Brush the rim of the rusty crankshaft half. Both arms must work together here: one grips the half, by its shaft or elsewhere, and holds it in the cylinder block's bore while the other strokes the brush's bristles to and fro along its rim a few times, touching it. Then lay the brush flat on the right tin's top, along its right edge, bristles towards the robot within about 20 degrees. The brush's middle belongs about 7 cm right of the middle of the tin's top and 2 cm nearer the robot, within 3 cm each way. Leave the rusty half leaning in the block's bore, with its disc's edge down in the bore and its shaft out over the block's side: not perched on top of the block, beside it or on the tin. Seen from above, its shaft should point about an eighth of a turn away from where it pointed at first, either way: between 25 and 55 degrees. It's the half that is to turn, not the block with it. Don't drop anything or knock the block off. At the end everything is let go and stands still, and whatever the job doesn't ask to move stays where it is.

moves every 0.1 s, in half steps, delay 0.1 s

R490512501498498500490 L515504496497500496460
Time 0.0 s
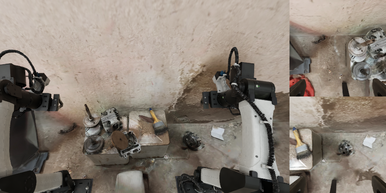C551 R576629342499588548600500502094 L399631338499588547600501502094

R479526503498496500490 L527508493493500491460
R461548507496492500494 L550518486486498482464
R448556510496492498500 L567526478481498473485
R446550511500494498500 L576532473476496469491
R450544514504496499500 L580538470472494464500
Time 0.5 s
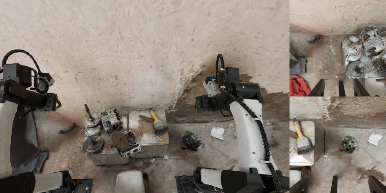C551 R569640342496591541600501509085 L405632338504589545600496500040

R452546516506498499500 L585542466470494462500
R450548516504498499500 L587542464468494462500
R447550518504496499500 L587542464468494462500
R447550520504496499500 L587540466468494462500
R447556520504496499500 L587542466466492462500
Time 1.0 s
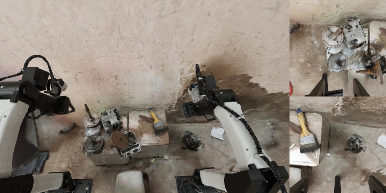C551 R557653343494593536599500516085 L419638334520592533598478502040

R463536520 L564530474474492469500
R463540522502500498500 L563528476476492469500
R459546523500500498500 L567530478476494469500
R447566518496496498500 L581536478474496465500
R462550513 L562524488483496472500
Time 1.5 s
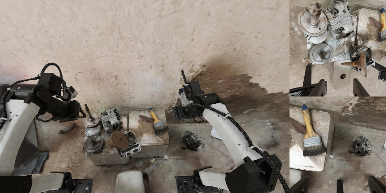C551 R548662345493594535598499522085 L431645329534592520593464508040

R462548515500498500500 L561524494484494470500
R457548519500498500500 L565528494484494468500
R443564517498494498500 L578536490480496465500
R458550513 L562524492483496472500
R460548513498498498500 L559522495486496470500
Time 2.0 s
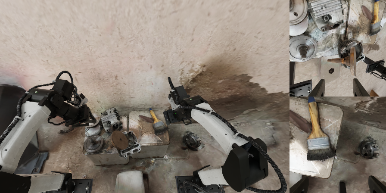C551 R538675346492595529596499528085 L443653326548587509586452514040

R458548515500498500500 L561530499484494468500
R452558514496496500500 L563540494480496467500
R461554509 L555530495484498470500
R467542510498498500500 L548522502485498472500
R469532508 L542520503487498474500
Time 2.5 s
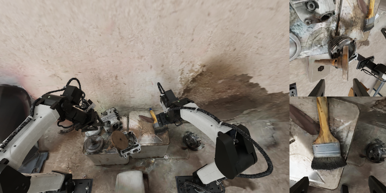C551 R531683348492596526595500531085 L450660326557582504580443520040

R471532504498498500500 L538522501487498476500
R476532501 L533520496488498480500
R482528500 L529514496490500481500
R484524500498500498500 L527510497490500483500
R488518499 L523506497492500485500
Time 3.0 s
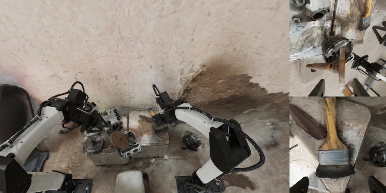C551 R526688349490596526594500534085 L454664326564576502574437523040

R490520499 L521508495490500487500
R490520499 L521508493490500487500
R488522499496500498500 L521512493488500486500
R490522497 L519510492490500487500
R494516497 L517506492489502489500
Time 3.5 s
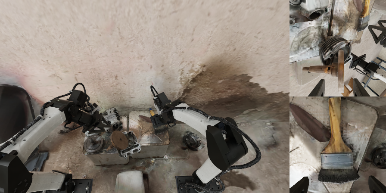C551 R525690349490596525594500534085 L455666327567574501572435524040

R494510497 L515502492491502491500
R496508498 L513500494493502491500
R496508498 L513498494493502491500
R496508498 L513498492493502491500
R496508498 L511498491493500491500
R496508498 L511498491493500491500
R496508498 L511498491493502491500
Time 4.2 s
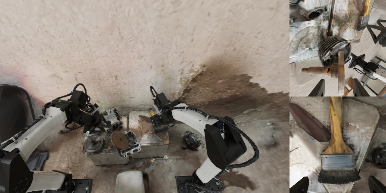C551 R524691349490596525594500535085 L456667327568574500571434525040

R496508498 L511498491493502493500
R498506498 L511498491493500493500
L511498491493500493500
L511498491493500493500
L511498491493502493500
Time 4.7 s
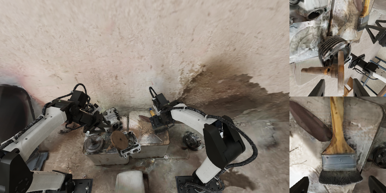C551 R524692349491597524594500534085 L456667327568574500571434525040

L509498491493502493500
L509498489493502493500
L511498489493502493500
L511498491493500493500
L509498491493500493500
L509498491493502493500
L509498489493502493500
L509498491493502493500
L509498489493502493500
L509498489493502493500
L509498491493500493500
L509498491493500493500
R495518505 L523514491489504491500
R493532509 L535526490487508490500
R495534507 L535526490487508490500
R497534506 L536526488487506490500
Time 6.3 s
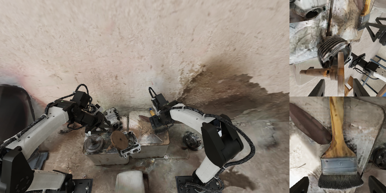C551 R523695350492597524594500534085 L459670327568573496572435524040

R497530508 L533518490489504489500
R497530508 L534518488489504489500
R499530506 L531518490487504490500
R501524504 L528514489487504490500
R500518504 L523510491489502491500
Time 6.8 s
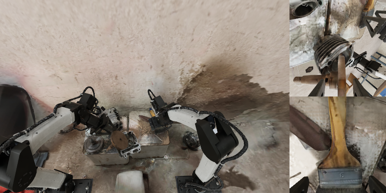C551 R522700351491597524594500534085 L463673326569572493572434524040

R501516504 L521508491489502491500
R502520502 L522510489489502491500
R504522500 L524512487489504493500
R504520499 L522512487489504493500
R504514499 L518506486489502493500
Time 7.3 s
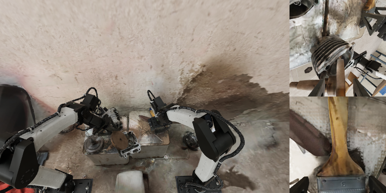C551 R522702352491597525594500534085 L465675326569571491571434523040

R504510499 L512504487489500493500
R504508497498502500460 L510502487489500493460
R506508497498502498460 L510502487491500493460
R507508495498502500460 L510500487491500493483
R507508495498500500460 L508502487491502495489
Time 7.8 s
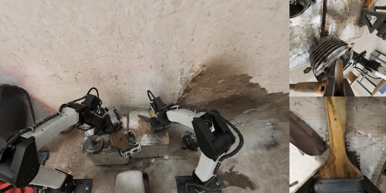C551 R522702352491596525594500534065 L466675327570571491571433523012

R507508495498500498460 L508502487491502495488
R507508495498500498460 L508502487491502495488
R507508495 L508502487491500495490
R507508495 L508502487491500495490
R507508495 L508502487491500495490
R507508495 L508502487491502495490
R507508495 L508502487491502495490
R505508495 L508502487491502495490
R505508495 L508502487491500495490
R505508495 L508502487491500495490
R505508495 L508502487491502495490
R505508495 L508502487491502495490
R507508495 L508502487491502495490
R505498495 L503502494496500498490
R505488495 L498502500500500502490
R503460492504496500490
R501430490510492503490
R492404483521484507490
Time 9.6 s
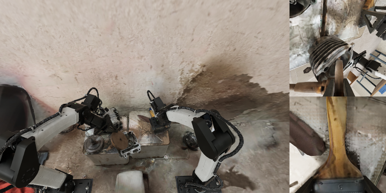C551 R522701352491596526594499534065 L466675327570571491571433523012

R485384478531478510490
R485400476527476507490
R481410473530474506490
R478416469532474506490
R479424471530476506490
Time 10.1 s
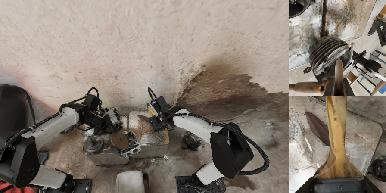C551 R519687348483591538590498543065 L466675327570571491571433523012

R469412474537474509490
R463406477541474511490
R466418478539478511490
R459412477541476513490
R457408476544476516490
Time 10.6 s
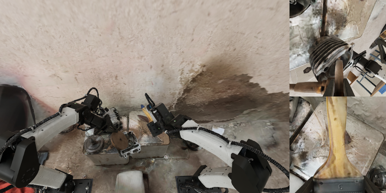C551 R513676339473582550582493557065 L466675327570571491571433523012

R458416479541478513490
R455410476544478516490
R453408474546478518490
R457418476542482517490
R453412474544480520490
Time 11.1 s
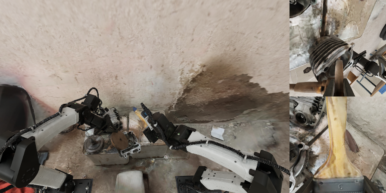C551 R506669331462572558573485566065 L466675327570571491571433523012

R449408473546480520490
R455414476542482519490
R449410471544482522490
R447408469545482524490
R451412472541484523490
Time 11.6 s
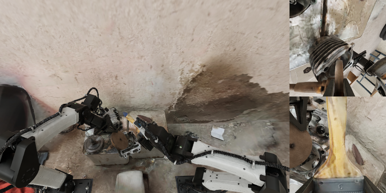C551 R497662322450559564564475573065 L466675327570571491571433523012

R449410470543482526490
R446404467545482528490
R451410470541484527490
R446408467541482529490
R442410467543482529490
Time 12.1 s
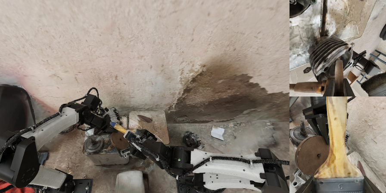C551 R487656313437543565554463576065 L466675327570571491571433523012

R446418467539484527490
R438426462539482525490
R434426462541480527490
R442428467537482527490
R436432466537480529490
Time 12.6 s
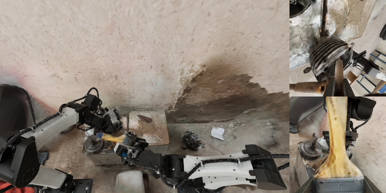C551 R476653304426527562545451575065 L466675327570571491571433523012

R435430468536482531490
R435434468534480530490
R445440475533482528490
R452440482529482530490
R458442485525482529490
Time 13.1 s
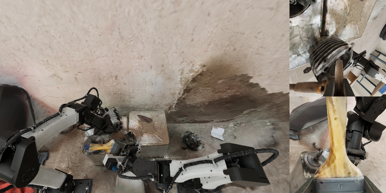C551 R465653300419512558540439569065 L466675327570571491571433523012

R464446483521482527490
R469446486517482524490
R473446487515484524490
R477452489513484522490
R479456493513486522490
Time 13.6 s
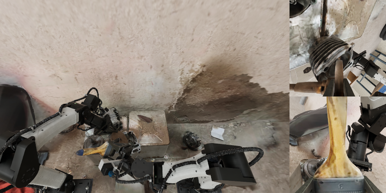C551 R460654298415505553538436567065 L466675327570571491571433523012

R480460498514486520490
R484458500512488520490
R490456501510490517490
R492452497508490519490
R494452497508492517490
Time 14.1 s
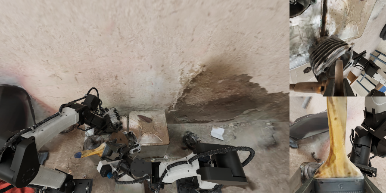C551 R458655298414502550537434566065 L466675327570571491571433523012

R496456500506492515490
R496458500506492515490
R496460500506494515490
R496458500506494515490
R496460500506494515490
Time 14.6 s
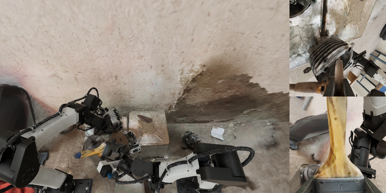C551 R457654298413500550537434566065 L466675327570571491571433523012

R496460500504494513490
R496460500504494513490
R496460500504494513490
R496460500504494513490
R496460500506494513490
R496462500504494513490
R496464500504496513490
